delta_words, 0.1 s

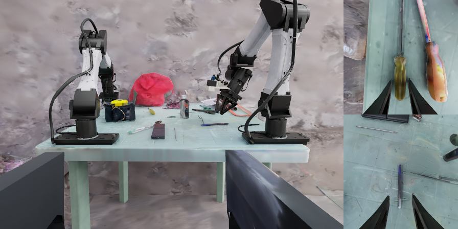R 204 173 863, -53 84 -10, -19 0 98, 41. L -350 219 1169, -4 93 35, 99 0 11, 32. Camera 236, 0 21 98, 100 0 0

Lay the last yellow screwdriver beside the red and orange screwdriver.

R left 6 down 25 near 7 tipnear 1 close 1 L right 0 tipaway 0 open 25
